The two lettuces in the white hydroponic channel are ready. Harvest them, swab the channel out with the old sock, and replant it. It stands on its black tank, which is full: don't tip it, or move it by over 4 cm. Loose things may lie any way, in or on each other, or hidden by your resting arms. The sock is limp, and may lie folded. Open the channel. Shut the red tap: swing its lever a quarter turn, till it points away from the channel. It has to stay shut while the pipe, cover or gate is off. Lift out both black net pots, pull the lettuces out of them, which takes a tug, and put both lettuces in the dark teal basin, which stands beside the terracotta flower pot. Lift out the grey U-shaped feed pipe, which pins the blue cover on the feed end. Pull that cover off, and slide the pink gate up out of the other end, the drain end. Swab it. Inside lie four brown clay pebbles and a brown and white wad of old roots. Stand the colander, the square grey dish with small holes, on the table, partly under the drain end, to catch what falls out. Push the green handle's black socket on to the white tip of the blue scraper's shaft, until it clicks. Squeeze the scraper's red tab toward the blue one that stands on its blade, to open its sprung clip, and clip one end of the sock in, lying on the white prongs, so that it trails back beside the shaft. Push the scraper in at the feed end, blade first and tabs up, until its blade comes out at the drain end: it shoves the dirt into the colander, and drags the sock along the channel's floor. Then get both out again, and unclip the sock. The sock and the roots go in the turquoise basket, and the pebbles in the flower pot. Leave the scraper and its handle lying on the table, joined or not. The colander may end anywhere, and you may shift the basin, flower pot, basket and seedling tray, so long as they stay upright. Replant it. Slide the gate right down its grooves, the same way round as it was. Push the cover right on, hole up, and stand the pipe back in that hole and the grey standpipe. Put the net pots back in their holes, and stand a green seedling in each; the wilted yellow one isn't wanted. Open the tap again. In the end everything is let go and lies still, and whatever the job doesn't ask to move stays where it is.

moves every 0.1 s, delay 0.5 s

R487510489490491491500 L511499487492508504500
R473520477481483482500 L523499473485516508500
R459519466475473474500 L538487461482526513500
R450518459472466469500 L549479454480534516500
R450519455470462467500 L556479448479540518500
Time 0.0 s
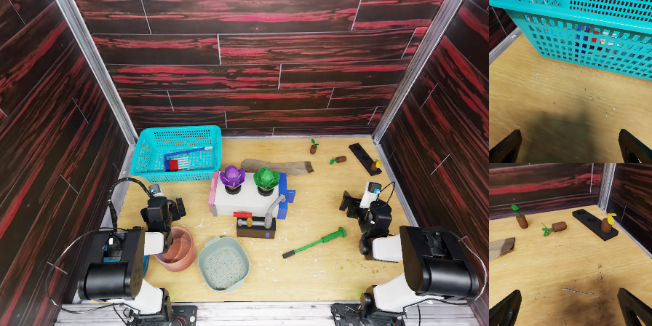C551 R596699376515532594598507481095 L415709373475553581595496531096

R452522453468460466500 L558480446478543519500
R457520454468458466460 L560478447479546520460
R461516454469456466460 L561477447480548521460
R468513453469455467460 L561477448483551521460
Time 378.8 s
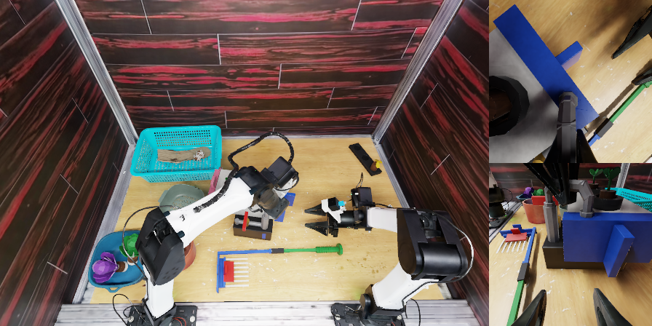C551 R542695350403520512513501599045 L516682354528592529570501428032

L484472486498499502500
L485457486500500500500
L490443490503500496500
L495451494504500495500
L496468494503500496500
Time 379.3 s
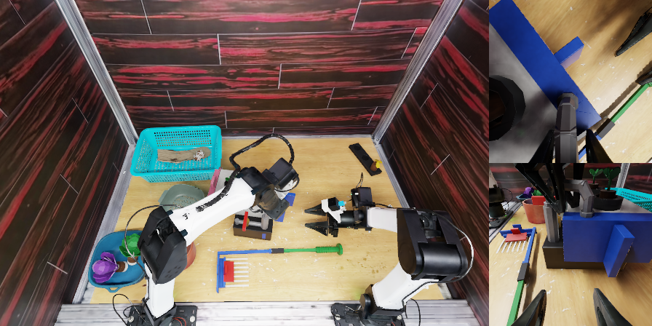C551 R542695350403520512513501599045 L516683353527592528570501428032

L496484495
L498490496
L499490497
L499490497
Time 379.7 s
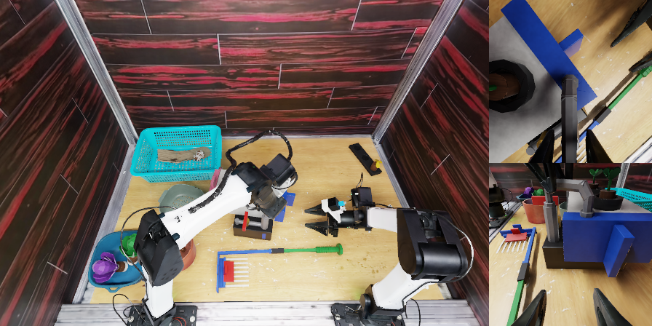C551 R542695350403520512513501599045 L513673351527592528570501428032

L500489498
L500490499
L501491500
L501494501
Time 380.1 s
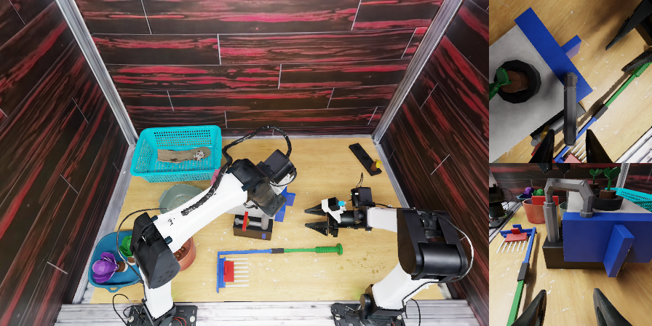C551 R542695350403520512513501599045 L512671350527592528570501428032

L501498501
hold
hold
hold
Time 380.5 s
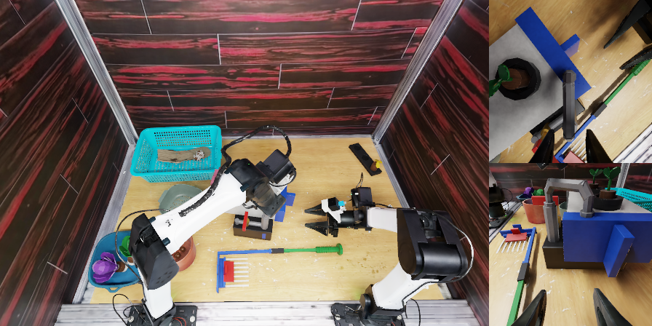C551 R542695350403520512513501599045 L511670349527592528570501428032

L484503494497484501500
L469504488495469501500
L454514479495458501500
L446524474495453502500
L447532472495457503500
L452534474496462504500
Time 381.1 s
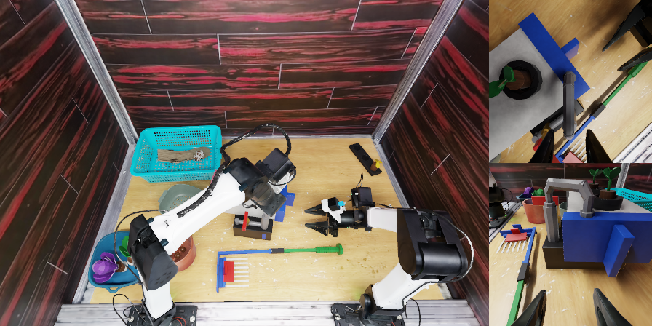C551 R542695350403520512513501599045 L511668349528591529572501430032

L468526485498474503500
L482516494499484502500
L492508501500492502500
L494508502500496502500
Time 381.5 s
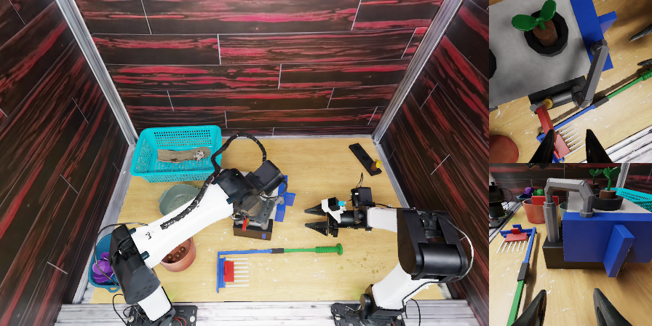C551 R542695350403520512513501599045 L497672340515593533593498463032

L495508501500497503500
L495508501500498503500
L495507501500499503500
L497505501
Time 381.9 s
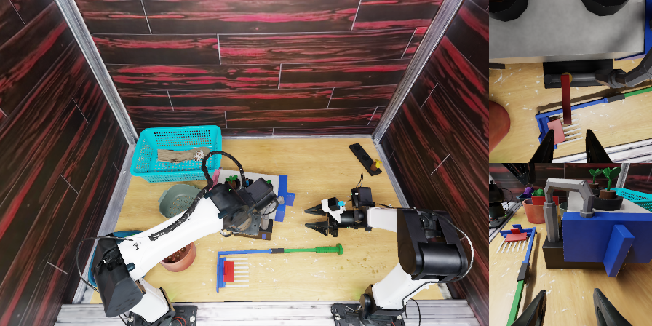C551 R542695350403520512513501599045 L491676336508594533598498482032

L498503501
L500502501
hold
L500502500
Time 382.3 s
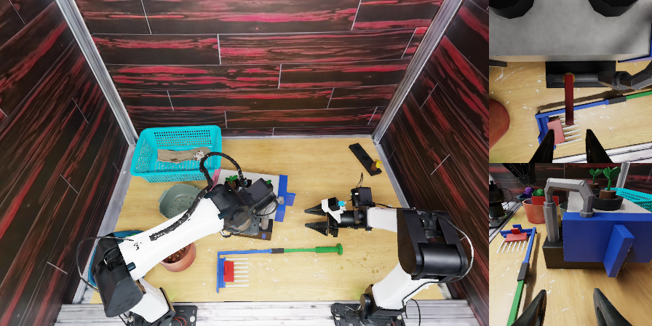C551 R542695350403520512513501599045 L490677336507594533599499484032

hold
L500502500
hold
hold
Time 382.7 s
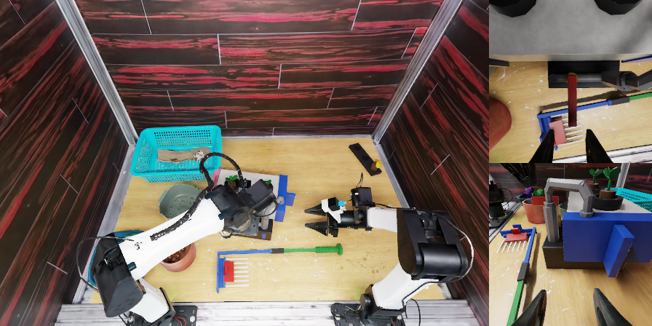C551 R542695350403520512513501599045 L489678336505594533599500484032

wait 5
R505504503491508490500 L503507504501500499500
R510508506481515479500 L506514508502499498500
R516500508476525471500 L506520510
R521493508474531467500 L505520511501499499500
R527481510475539468514 L502515510
R532474512477545469514 L499512508500498499500
R539467511480552474508 L499506505
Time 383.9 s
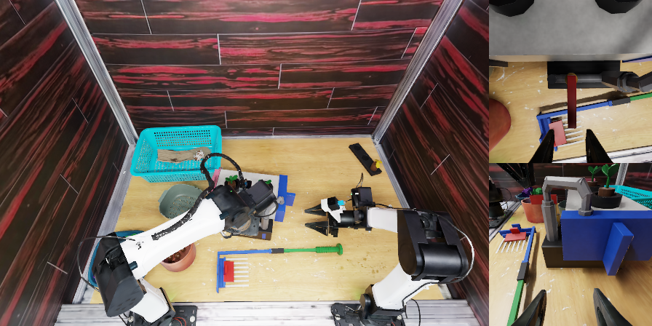C551 R543695351405526516517504598045 L490680337505594533599500484032

R543463510483556478500 L500502504
R548459508489559483500 L501500503
R550456506493560487500
R542459503499550492500 L499500502500499500468
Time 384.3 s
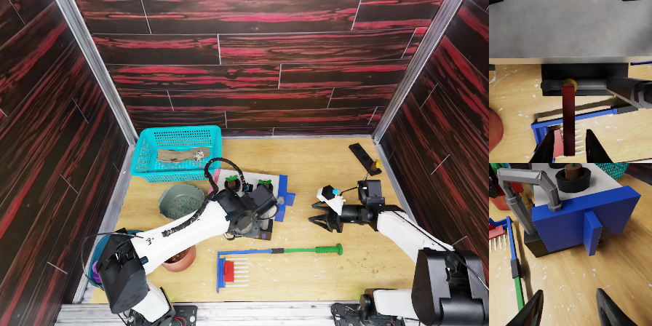C551 R547688353421553532543511589055 L490686338505594533599501484032

R533460502504539495500 L499500501500500500468
R524474502504526496500 L500499500500500500486
R517483503504517497500 L498500501500499501491
R512490505503511498500 L498500501500499501491
